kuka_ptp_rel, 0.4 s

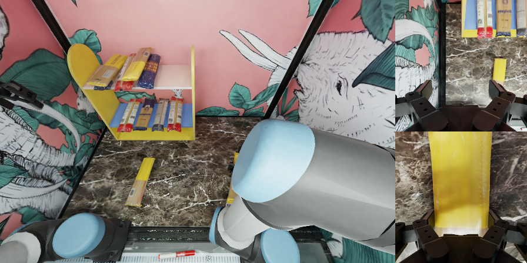R joints -198 -87 153 -160 -90 -5, 326 -275 14, 6 -1 -100, -23 -97 0, 74. L joints -170 -119 97 -83 -92 6, 290 486 486, 26 1 -97, 6 -100 0, 85. Camera -27 -59 798, 63 3 -77, 6 -100 1

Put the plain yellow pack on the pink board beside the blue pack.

R: PTP_REL {A1 0.17, A2 -3.41, A3 -1.45, A4 4.97, A5 -0.01, A6 0.18}
R: GRIP(34.1)
L: GRIP(84.7)
